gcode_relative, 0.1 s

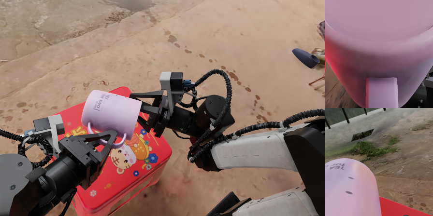R 371 -156 148, 76 65 -1, 62 -73 -29, 39. L 314 -69 160, 27 -95 -19, 17 -15 97, 13. Camera 202 13 544, 26 -48 -84, -55 -79 28

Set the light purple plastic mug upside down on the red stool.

T1 G91 G1 X-7.9 Y-7.5 Z-0.6 A0.1 B0.0 C-0.3 S40.2
T2 G91 G1 X0.6 Y0.2 Z0.0 A0.0 B0.0 C0.0 S0.0
